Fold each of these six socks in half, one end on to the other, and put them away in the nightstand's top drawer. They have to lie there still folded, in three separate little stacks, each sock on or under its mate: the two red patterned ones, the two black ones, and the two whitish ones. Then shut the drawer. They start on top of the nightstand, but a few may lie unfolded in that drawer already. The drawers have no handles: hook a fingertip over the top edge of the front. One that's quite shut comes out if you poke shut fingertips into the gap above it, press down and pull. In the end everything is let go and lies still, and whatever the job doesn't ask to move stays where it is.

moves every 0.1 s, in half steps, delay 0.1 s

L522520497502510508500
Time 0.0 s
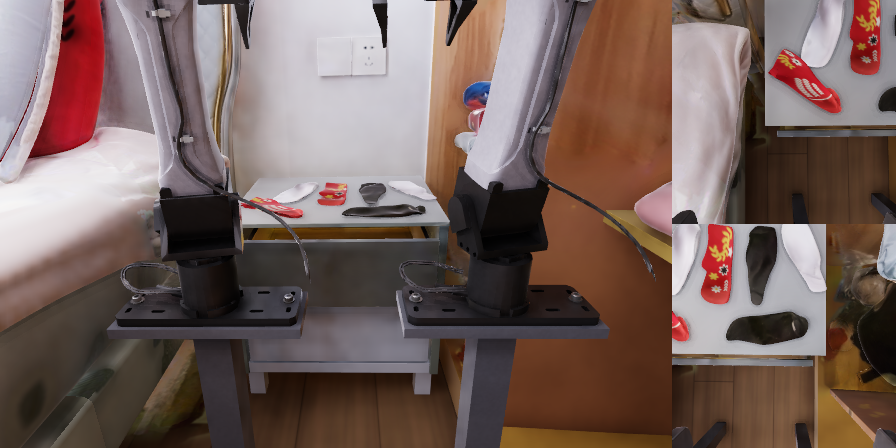C521 R532493419501588547600500497092 L456492421502588547600500495092

L543540497505520517500
L551544497508522520500
L551534501518522524500
L547528509525522526500
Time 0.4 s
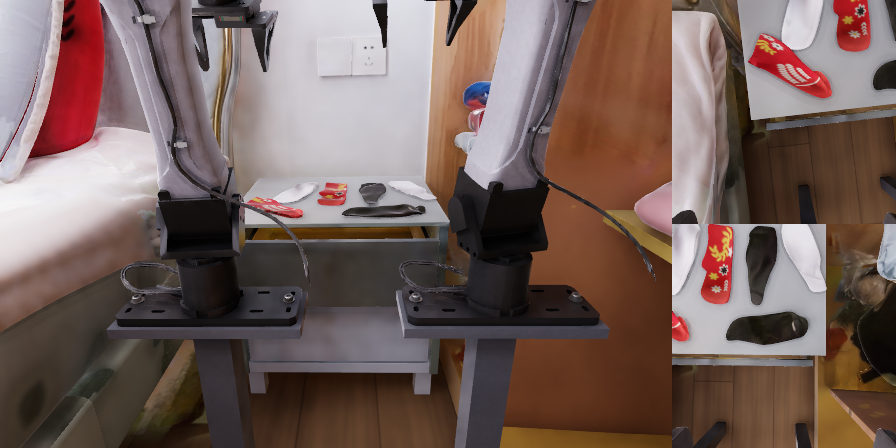C521 R532493419501588547600500497092 L463501419503590543598505482092

L541528510522518524500
L542528514523518526500
L545530517525518526500
L542528514524516524500
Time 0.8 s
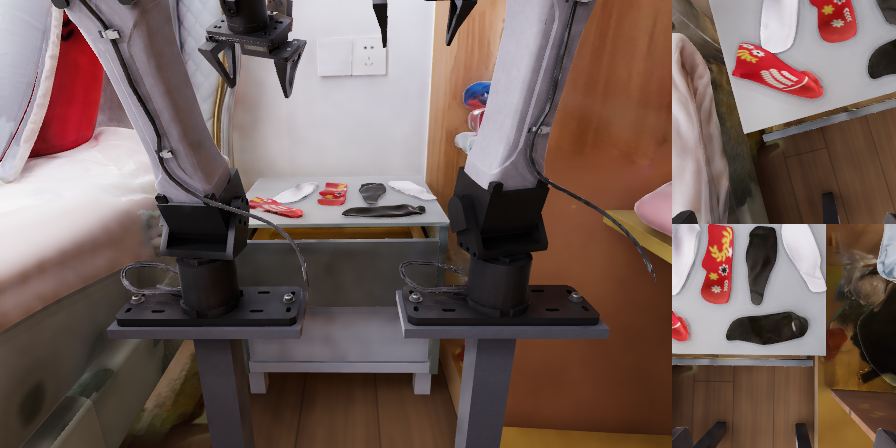C521 R532493419501588547600500497092 L473510417500588547593518467092

L542528514524516522500
L545526517526516523500
L543524516525516519500
L547526515525516519500
